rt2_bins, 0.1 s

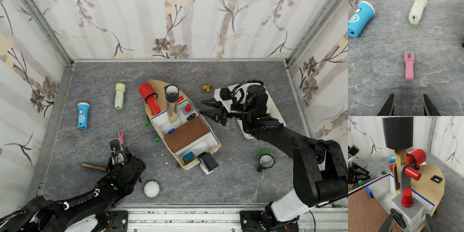R 379 -75 174, 23 96 -18, 97 -24 0, 39. L 250 246 40, 83 23 -51, 25 -97 -3, 38. Camera 2 36 858, 45 0 -89, 0 -100 0

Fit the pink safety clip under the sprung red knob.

0 128 128 128 128 128 128 154 132 129 124 129 130 129 159
